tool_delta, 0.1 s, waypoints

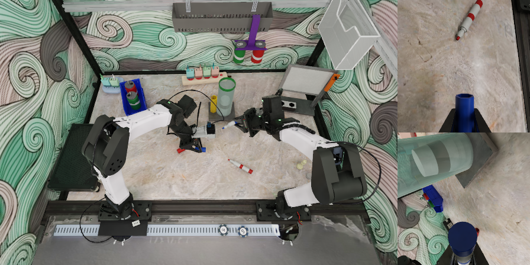R 142 752 492, -66 60 45, 33 77 -55, 17. L -12 782 383, 52 82 -25, -6 -25 -97, 19. Camera 876, -2 86 51, 100 2 0

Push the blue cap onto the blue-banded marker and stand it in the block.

R501500500500501501483 L549463491516510461481
